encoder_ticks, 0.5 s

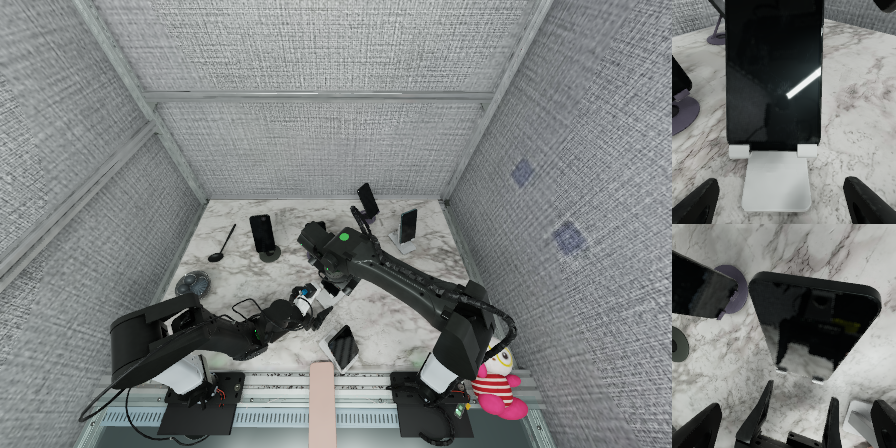R joints 50 97 88 -66 12 87, 265 -47 172, 31 4 -95, -59 -77 -23, 98. L joints -57 97 18 57 -9 -4, 228 -3 67, 63 -69 -37, -74 -67 -1, 84. Camera -54 -54 791, 63 0 -77, 0 -100 0
2613,3156,3053,1295,2183,3038,98,1400,3152,2256,2694,1945,2007,84

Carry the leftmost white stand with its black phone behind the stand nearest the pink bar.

done
